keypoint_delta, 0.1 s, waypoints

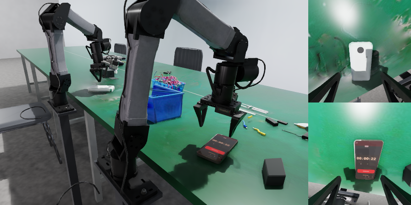R 191 292 572, -5 100 1, 78 5 -62, 91. L -301 281 1172, 12 99 -1, -6 0 -100, 92. Camera 361, 0 35 94, 100 0 0

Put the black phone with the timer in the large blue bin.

R503497499508505501512496491 L501500500499500495500500504
